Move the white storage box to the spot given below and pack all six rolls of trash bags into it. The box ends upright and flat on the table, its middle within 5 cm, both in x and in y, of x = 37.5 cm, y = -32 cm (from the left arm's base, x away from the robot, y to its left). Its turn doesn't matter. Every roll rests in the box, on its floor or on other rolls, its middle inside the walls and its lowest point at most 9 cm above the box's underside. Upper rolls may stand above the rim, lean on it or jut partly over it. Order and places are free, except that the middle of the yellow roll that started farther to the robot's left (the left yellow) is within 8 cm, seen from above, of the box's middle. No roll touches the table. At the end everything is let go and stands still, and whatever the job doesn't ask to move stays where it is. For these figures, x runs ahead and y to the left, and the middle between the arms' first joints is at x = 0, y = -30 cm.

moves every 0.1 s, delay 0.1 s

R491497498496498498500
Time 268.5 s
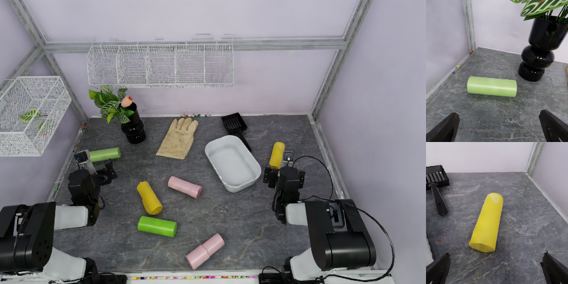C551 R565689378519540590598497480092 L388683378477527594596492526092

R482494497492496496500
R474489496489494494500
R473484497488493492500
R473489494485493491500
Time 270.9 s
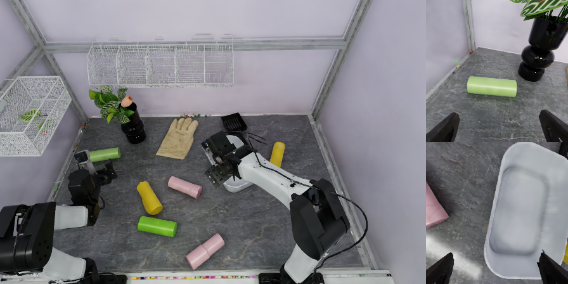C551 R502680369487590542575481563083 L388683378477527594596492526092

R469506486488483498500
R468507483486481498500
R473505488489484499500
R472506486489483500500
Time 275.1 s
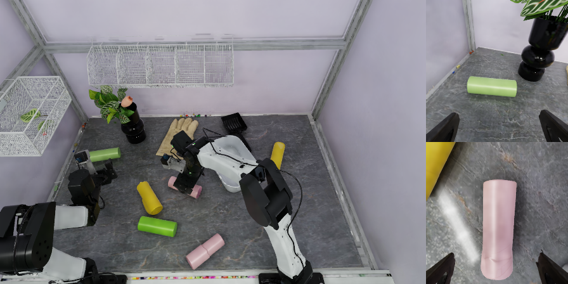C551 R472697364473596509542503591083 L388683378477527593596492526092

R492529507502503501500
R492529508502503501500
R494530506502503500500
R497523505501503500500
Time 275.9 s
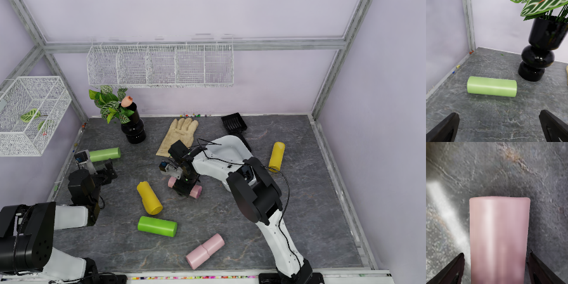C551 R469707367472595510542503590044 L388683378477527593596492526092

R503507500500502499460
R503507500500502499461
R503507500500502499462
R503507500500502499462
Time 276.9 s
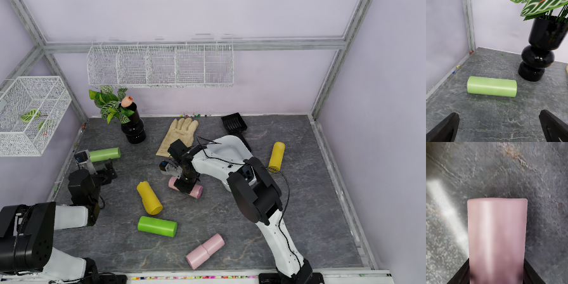C551 R469703366474596509543503590039 L388683378477527593596492526092

R508418504504496502490
R522431508505490501490
R533446512506483501490
R541463518507479501490
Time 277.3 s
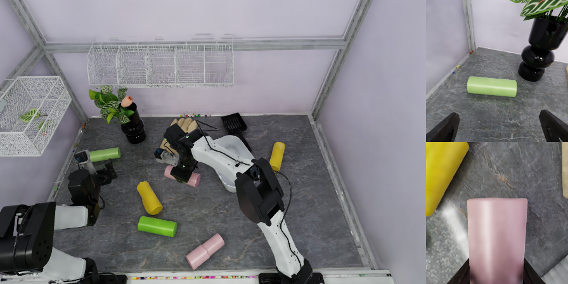C551 R471686369473596510537501593039 L388683378477527593596492526092

R540472521508476501490
R525475513508480502490
R518475509508480504490
R516475508508480504490
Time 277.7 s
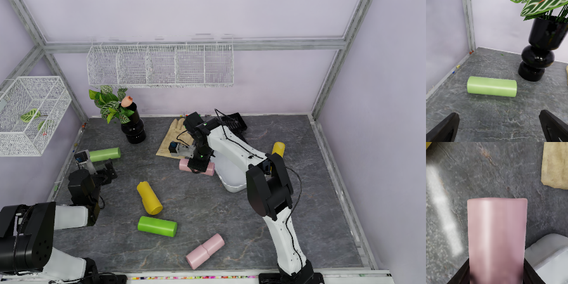C551 R482686377473596509521497598039 L388683378477527593596492526092

R517475508508481505490
R514476506507486504490
R514476505506488504490
R510476504506489504490
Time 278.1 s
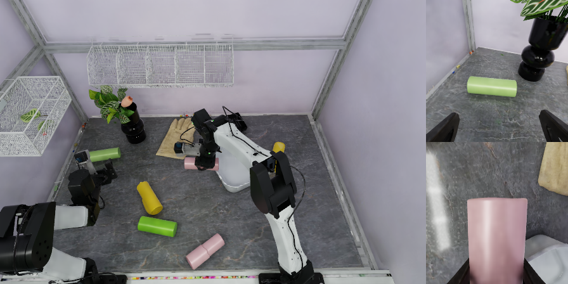C551 R487686380471595508508494599039 L388683378477527593596492526092

R509476503506490504490
R508476503506491504490
R509476504505492504490
R510477504505493504490
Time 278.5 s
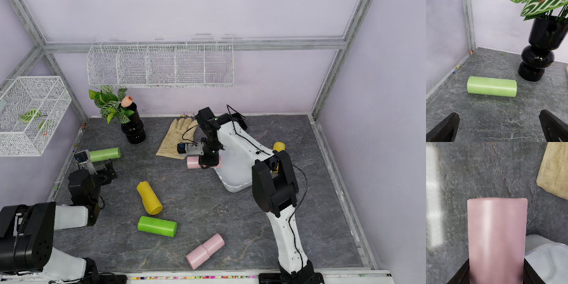C551 R489685381470595508499491600039 L388683378477527593596492526092

R509476504505493505490
R507476503505493505490
R504477501505495504490
R501477500504496504490
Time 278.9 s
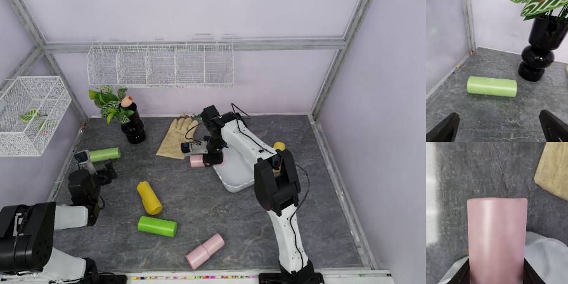C551 R491685383469595508494490599039 L388683378477527593596492526092

R500477499504498504490
R500477498503498504490
R500477499503499504490
R500477499503499504490
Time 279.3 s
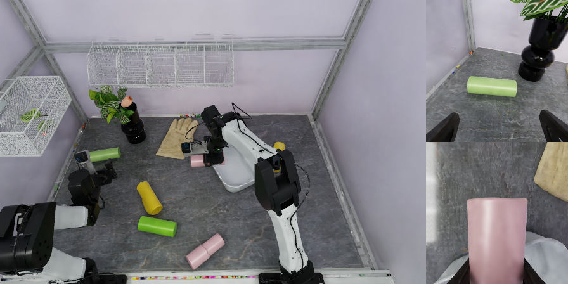C551 R491685383469595508493489599039 L388683378477527593596492526092

R500477499503499504490
R500477499503499504490
R500477499503499504490
R500477499503499504490
R500477499503499504490
R501478499504499503490
R501481500504500503490
R500488501502500502490
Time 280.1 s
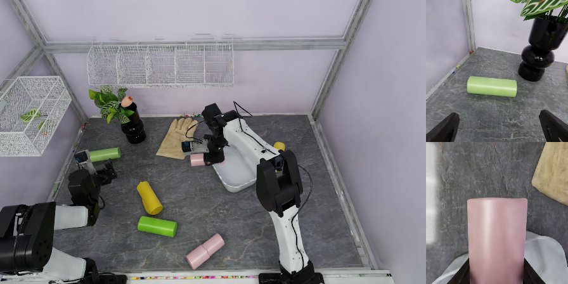C551 R491680383466594510493487599039 L388683378477527593596492526092

R500497501
R500502501
R500502501
R500503501
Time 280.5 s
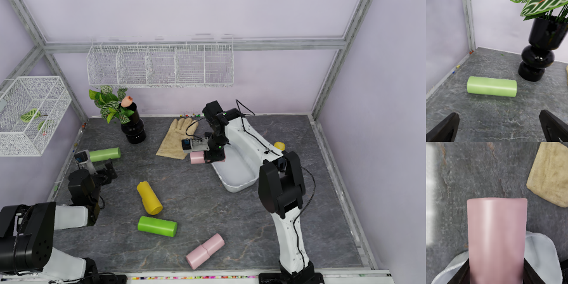C551 R491679382465593511493486599039 L388683378477527593596492526092

R500503502
R500503502
R500503502
R500503502
R500503502
R500503502
R500504501
R500504500
R500504500
R500504500
R512504507502493499490 L505499497497500499500
R524504516504487500490 L510498494494499497500
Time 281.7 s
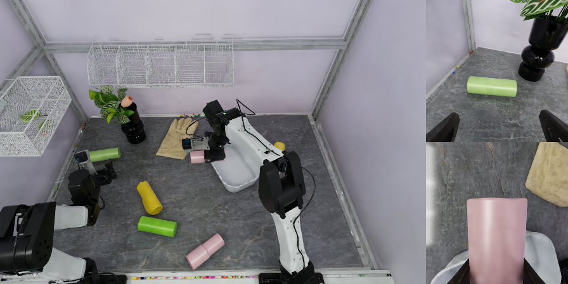C551 R492678383465593511492485599039 L388684378477528593596492526092

R534505523506482500490 L515495491491499496500
R538506525507478499490 L517492491490498495500
R524511515504481499490 L510495494492497496500
R519523510503480498490 L508499493490496495500
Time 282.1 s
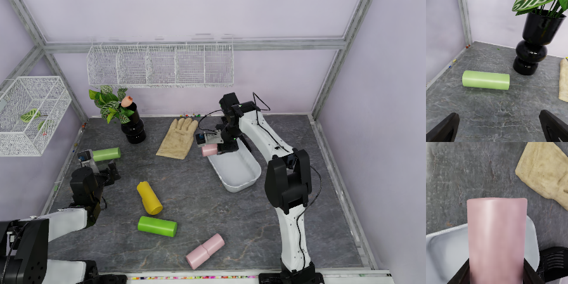C551 R505675393462591515478476595039 L393681376479535591596491525092

R519532509502480499490 L509502491488496495500
R516533508502482499490 L510498493490497496500
R512544505500488499490 L511493493491496496500
R506552501499492499490 L511496491490496495500
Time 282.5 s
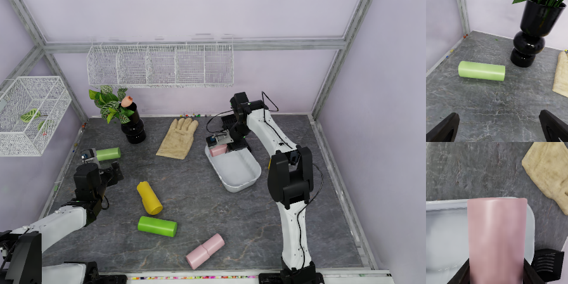C551 R511681395461591513464472589039 L397682373479545587596490528092

R500553499498495499490 L511496491491496496500
R496554500499496500490 L512495489490495495500
R496555501 L514495487488495495500
R496549501 L511494489490495496500
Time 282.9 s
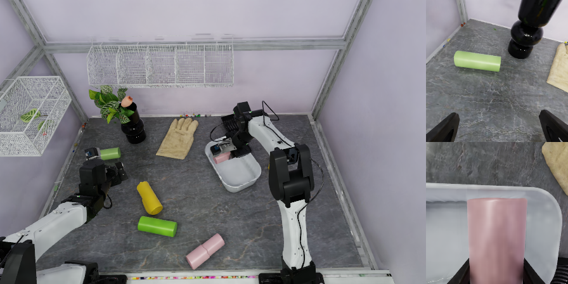C551 R512694395461591511461473588039 L402682371481555581595489530092

R495545503 L513495486488494495495
R494541506 L516498483485493494495
R492536510 L522499480482493493495
R490532512 L524501478480492493500
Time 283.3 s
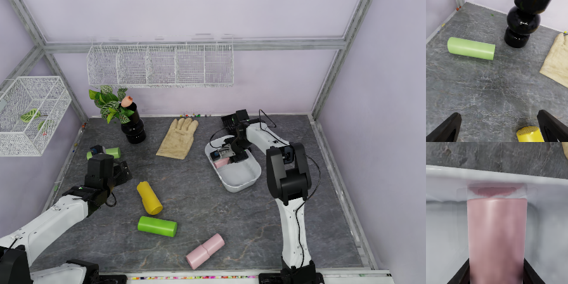C551 R511703397461591512460471587039 L410679368483565574593486533086

R489525513 L525509473476491493500
R488517513 L526514469474490494500
R491515505497500499514 L527514467473489494500
R494516497496500499514 L527512466472489494500
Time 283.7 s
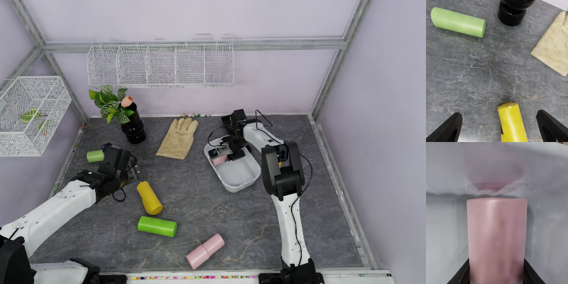C551 R509705404459590514460469586039 L421681363486580558591487540085

R496516491495500498513 L528511465472488494500
R497517490494500498500 L529510463471488494500
R503503489495500498500 L529510463471489494494
R510489487495500498500 L527509463472489495494
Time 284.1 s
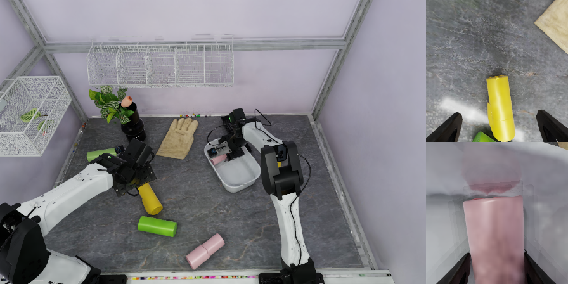C551 R508705404459590514460469586051 L433684356489593535586492549083

R511487487495500498500 L518506468478491497500
R514474486495500499500 L508502475485493499500
R517464488497500499500 L499500481490495500500
R520456488 L496498487493497501500
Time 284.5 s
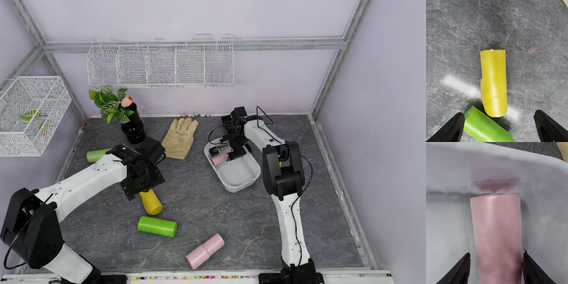C551 R511700402460591511460471587051 L438685351491597521583496556080

R515465488 L497497491495498501500
R515467486496501499500 L497497493496498502500
R516470484494503499500 L497497494497499502500
R520466484493505499500 L497497495497499502500
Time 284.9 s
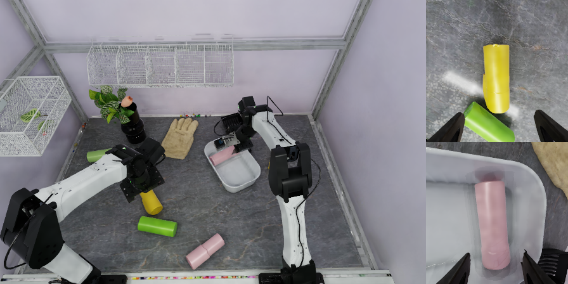C551 R516687402460591513461470587051 L438685350491598519583496556080

R517473485494504499500 L497497495497499502500
R516477486492510500500 L497497495497499502500
R515484484489516501500 L497497495497499502500
R514490486487522501496 L497497495497499502500
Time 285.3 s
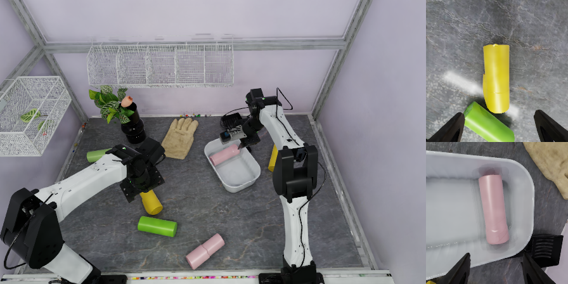C551 R521679401460591513468473591051 L438685350491598519583496556080

R514493488487526502500 L497497495497499502500
R513494490487528502495 L497498495497499502500
R512497490487529502500 L497500496
R513501490486529502500 L498501497
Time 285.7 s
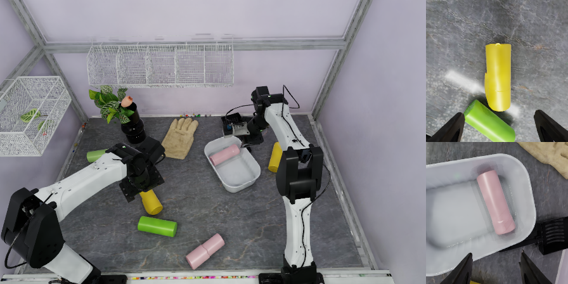C551 R526675400461591515495481598046 L438685349490598517582499557080

R513503490486530502500 L499500498
R514503492486530502500
R514502493487530502500
R514501494488530501494
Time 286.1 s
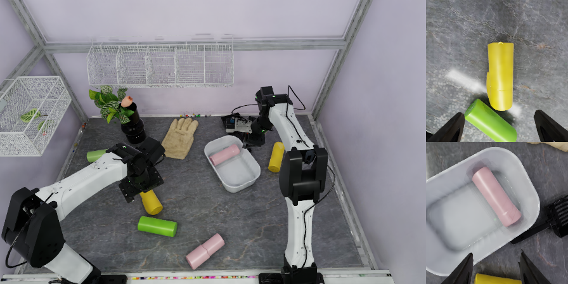C551 R529675399461591515518491598046 L438685348490598516582499557080

R514501493488530501494
R514501494489530501495
R515501495489530502500
R516501495489530502500
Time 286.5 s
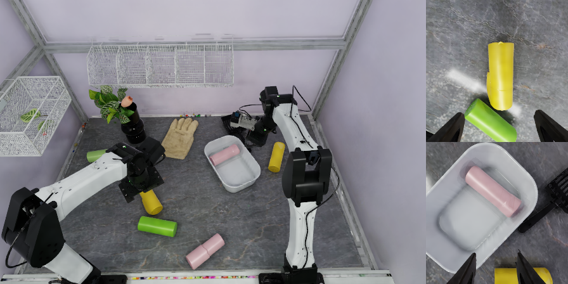C551 R532674397462591516544502590038 L438684348490598516582499557080

R516501496489530502500
R515501495489530502500
R514501495489530502500
R513502495490529501494
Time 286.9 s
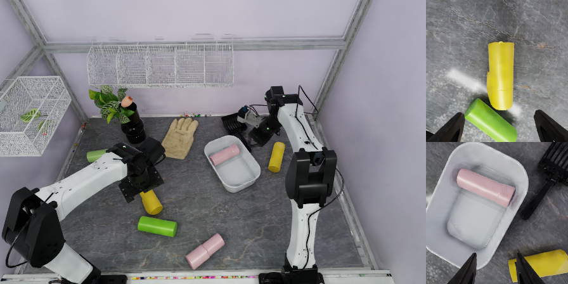C551 R536673397463591517566512574038 L438684348490598516582499557080

R513502496491527501494
R511503497492523501500
R512502497493522501500
R512502497493522501500
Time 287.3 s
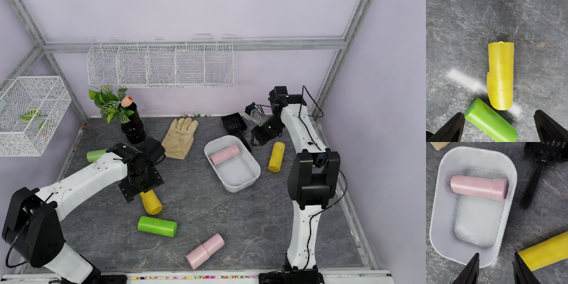C551 R539672397464592518580520557033 L438684348490598516582499557080

R511502497494520501500
R509502498496515500500
R506503498497509499500
R505504498498506498500
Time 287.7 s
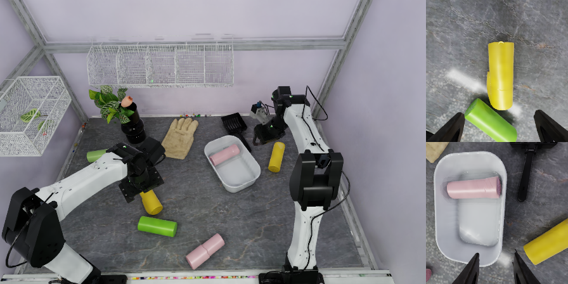C551 R540671396465592519587524544033 L438684348490598516582499557080

R504505498499504497500
R504505498499503497500
R504504498499503497500
R503504499499502497500
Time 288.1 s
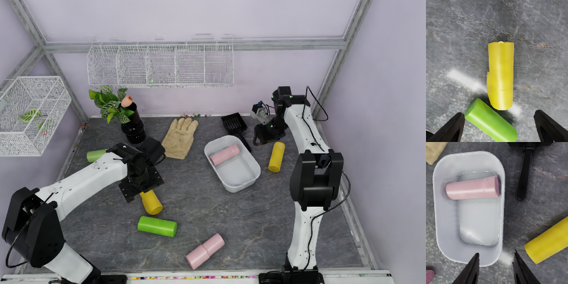C551 R541671396465592519587524543033 L438684348490598516582499557080

R503504499499502497500
R503504499499502498500
R503503499499502498500
R503503499499502498500
R503503499499502498500
R503504499499502498500
R503503499499502498500
R503503499499502498500
R503503499
R503503499
R503503499
R503503499
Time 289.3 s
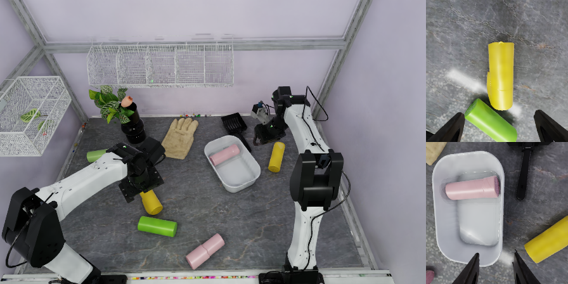C551 R541672396466592520588524542033 L438684348489598516582499557080

R502503499
R501503499
R501503498
R500502498
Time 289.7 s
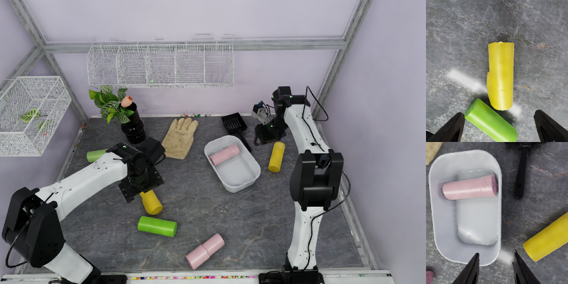C551 R541672396467592520588523541033 L438684348489598516582499557080

R500502499
hold
hold
R494514502 L499515504
R489527504 L497529508501499500500
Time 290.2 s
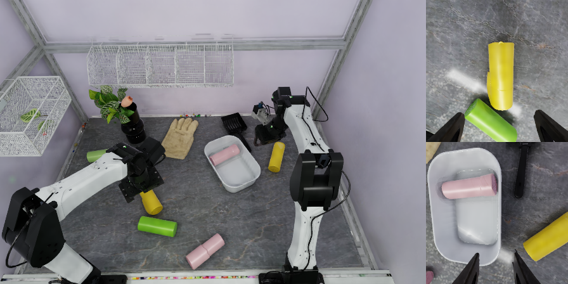C551 R542673396467592519589523540033 L438685349490598516582499557080

R489528504 L496532508
R487531508 L495537508500499500500
R484534512504499500500 L495536511
R486534511503499500500 L495533511
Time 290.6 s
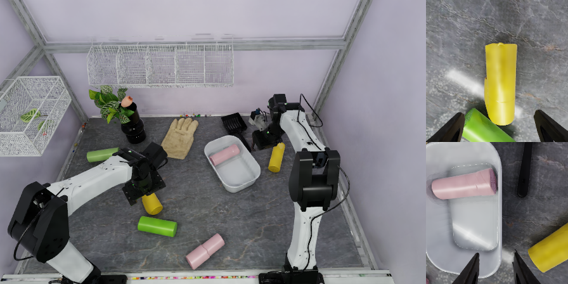C551 R539682396467593518589523539033 L437695350489598516581500558080

R486538512 L495535509
R486541515 L496534509
R487547513 L495533507
R487551510 L495531506
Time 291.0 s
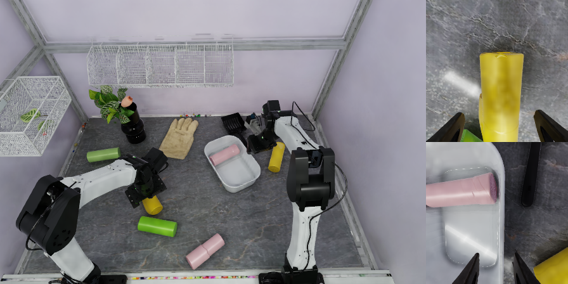C551 R536690398467592521589522541033 L436705352489598516581500559080

R488545508 L496523505
R490537508 L497517505
R491530507 L497511503501500499460
R493527505 L496509500500500500460
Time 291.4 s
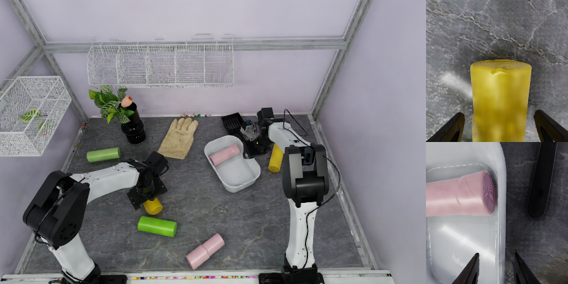C551 R533699401467592522589522541033 L436709354489598517581498559061

R494523502498500499467 L496508498499500500460
R495521499497500499467 L495508497498500500460
R496519498497499499488 L495507496498500500460
R496519497497499499500 L495507496498500500460
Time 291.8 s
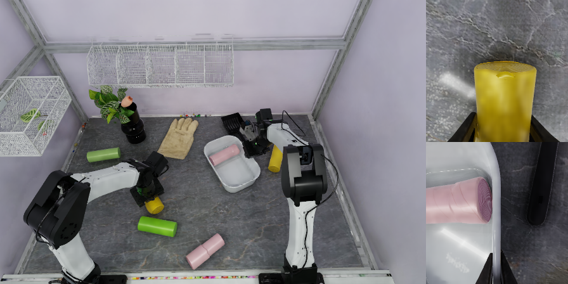C551 R533700402467592523589522540005 L436709354489598517581498559050

R496519497497499499500 L495507496
R496519497497499499500 L495507497
R491509492497501499496 L495507497
R487500487497504499496 L495507497
R480498479497507499496 L495507497
R475497473497510499496 L495507497
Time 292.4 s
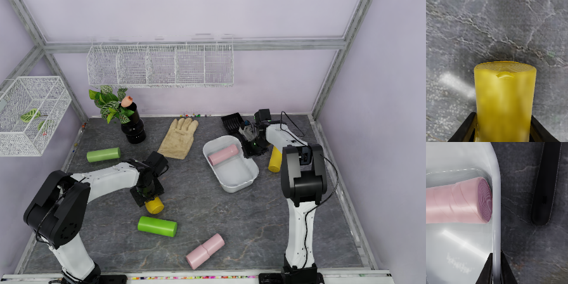C551 R530700400467592524590522537005 L436709354489598517581498559050

R473497470498512499496 L496492496
R474497471499513499496 L497477495
R482497479499511499496 L498474496
R485497483500511499496 L500460498
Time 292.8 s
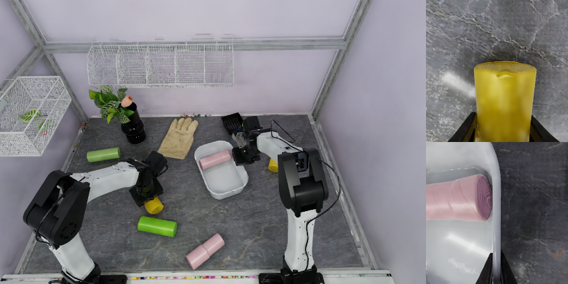C551 R521700390471592524594522527005 L435708353488598515581501559050

R486498483500512499496 L502450500
R484498480500512499496 L503442500
R488497485500509499496 L502454498
R485498482500510499496 L503456494500506500490
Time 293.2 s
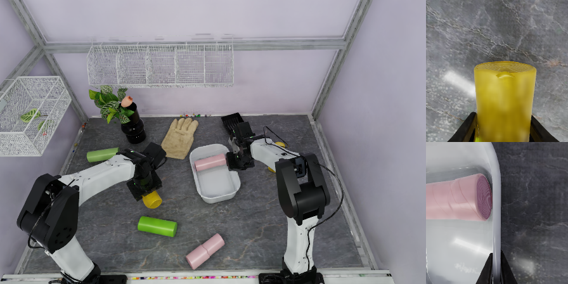C551 R516700384473593527596523518005 L436695355489598517581498559050

R482499478501512499496 L505455493498512500490
R484499480501510499496 L506460495499511500490
R483500479500510499496 L509467497499517499490
R484501481500511499496 L511477495498522499490
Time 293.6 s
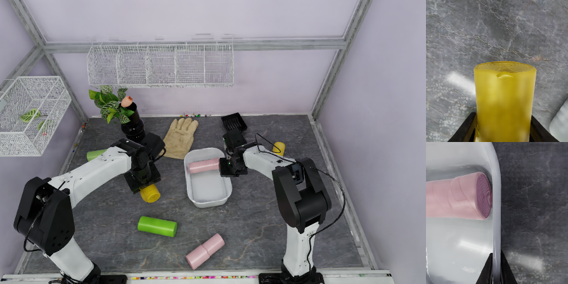C551 R510700378475592529597523510005 L437687356489598516585500553050

R488501483500511499496 L514483496497527499490
R490501485500509499496 L517485499498529499490
R496501491500506498522 L519487501499530498490
R501501495500504498522 L519490502499531499490
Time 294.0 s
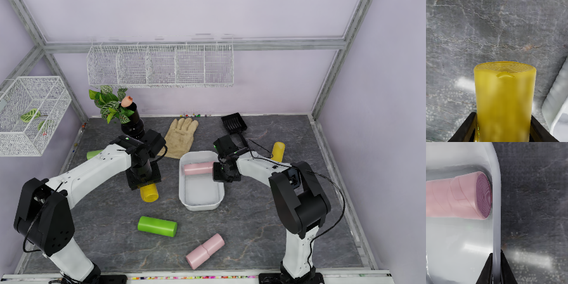C551 R505700374478592531597523502009 L439684356493599516595502530050

R502501497501503498516 L519493502499531499490
R503500499 L520493503499531499490
R505485495 L521493504500531498490
R507469491 L522492506501531498490
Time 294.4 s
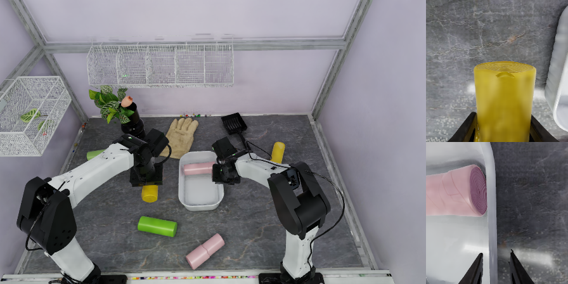C551 R506701373479593531598522500025 L443684357495599514600504503050

R510456487 L521492505501529497490
R512450485 L520491505501528497490
R512456487 L518491505502524497490
R522465495499502497508 L519491506502524497490
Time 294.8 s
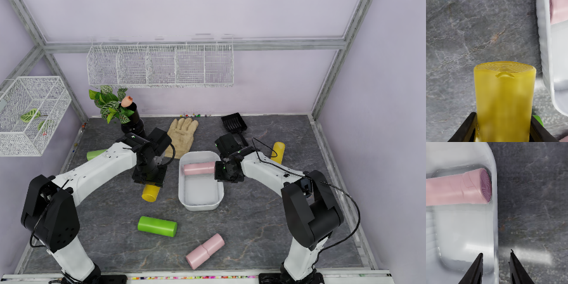C551 R508687368478592533597523500027 L446684358499599513597505476050

R532472502497505496508 L520491506503524497490
R534478505497505495500 L519491506503521497490
R537485511498505495509 L519491506503522497490
R537491515498504494509 L520491506503523496490
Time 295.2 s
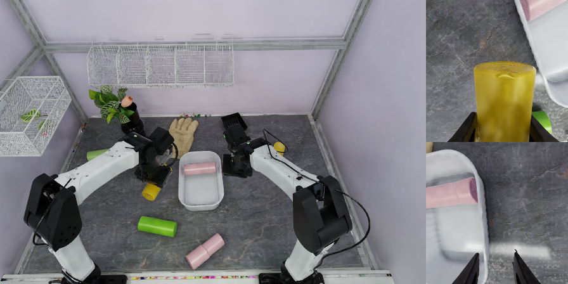C551 R517682370483593531598520493037 L448684359500599513591505460050

R534495516499504495505 L520491506503521496490
R535499520499504494509 L520491506503521496490
R535505520497504493509 L521490506504522496490
R535506521497504493505 L520490506504521496490
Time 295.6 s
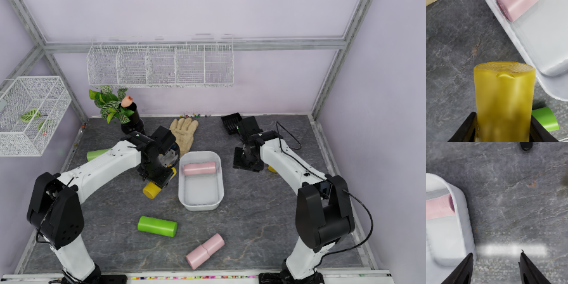C551 R528680376488594532597517486050 L451685360502599513582505443050

R537505522497505493511 L520490506504522496490
R539504522498505493510 L521491506504522496490
R540504524498505493505 L521491507504522496490
R541506524498506493511 L521491506504522495490
